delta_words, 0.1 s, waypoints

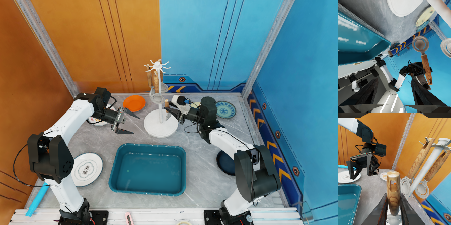R -4 579 519, -91 1 41, 38 -32 87, 24. L -154 636 456, 88 46 -9, 35 -52 78, 69. Camera 868, 0 77 64, 100 0 0

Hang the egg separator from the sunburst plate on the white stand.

R right 12 up 7 away 12 tipnear 7 ccw 3 tipright 1 close 6 L up 1 tipaway 0 open 1
